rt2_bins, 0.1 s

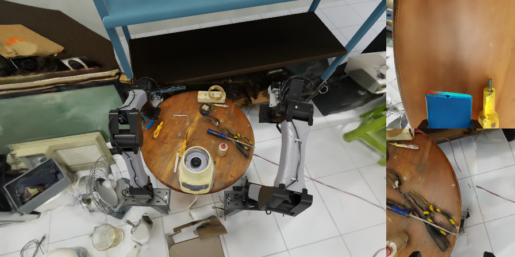R 289 -268 278, 49 0 -87, 0 -100 0, 51. L 396 242 48, 9 -7 -99, -38 -92 3, 33. Camera -138 6 958, 46 2 -89, 3 -100 -1

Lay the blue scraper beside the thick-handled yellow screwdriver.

0 128 128 128 128 128 128 110 128 127 119 128 129 127 203
